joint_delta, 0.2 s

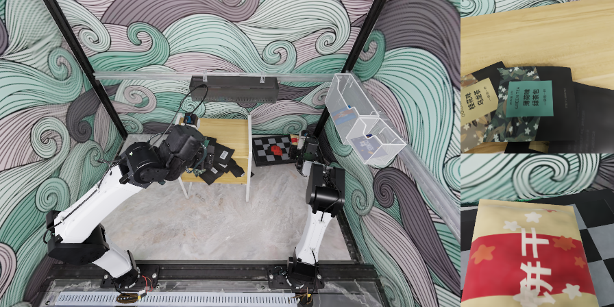R joints -13 121 75 18 -6 -3, 569 -414 93, 88 -9 -47, -10 -99 0, 56. L joints -57 93 120 -70 -35 -26, 288 45 400, 82 -17 -55, -22 -97 -3, 90. Camera -133 -61 873, 65 0 -76, 0 -100 0

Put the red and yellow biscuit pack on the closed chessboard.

R496558552508496502497 L503494506519492508501
